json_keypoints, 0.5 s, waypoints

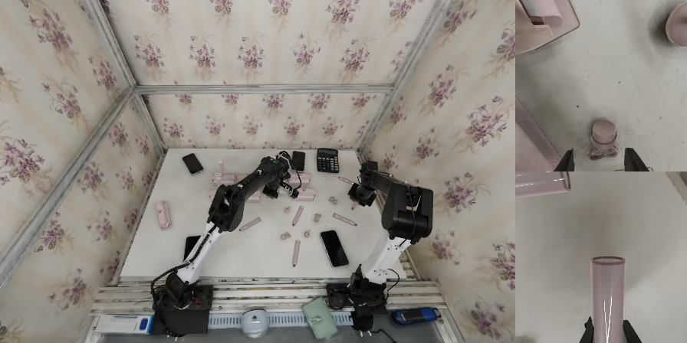R 374 -423 34, 19 -16 -97, -64 -77 1, 19. L 419 -38 40, 16 -8 -98, -89 42 -18, 38. Camera -133 56 875, 63 -2 -77, -2 -100 1
{"right": {"points": [351.9, -403.1, 150.5, 387.0, -407.5, 34.2, 361.7, -437.8, 34.4]}, "left": {"points": [399.1, -28.2, 157.6, 393.1, -25.5, 34.4, 444.7, -49.8, 44.9]}}

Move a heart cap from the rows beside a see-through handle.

{"right": {"points": [349.4, -402.6, 131.1, 382.9, -409.7, 14.9, 361.4, -435.2, 15.0]}, "left": {"points": [401.1, -28.9, 136.8, 401.9, -29.0, 15.4, 434.8, -44.5, 21.2]}}
